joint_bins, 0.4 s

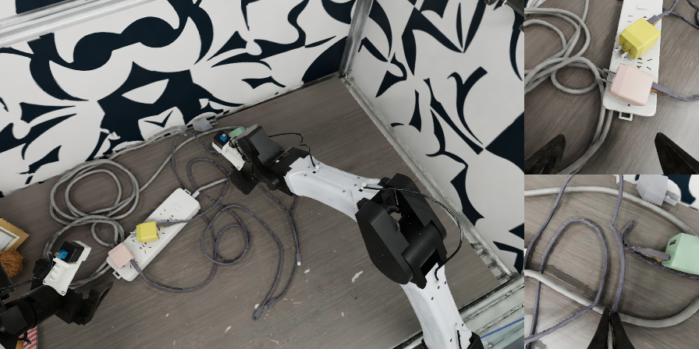R joints 16 133 100 -18 -6 -8, 566 -127 28, 57 27 -78, 44 -90 1, 4. L joints 5 113 78 -28 34 53, 459 255 65, 41 -52 -75, -82 -57 -5, 95. Camera 164 -9 776, 43 -20 -88, -45 -89 -1

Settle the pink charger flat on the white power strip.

129 129 131 125 130 129 0 124 147 161 94 127 152 255
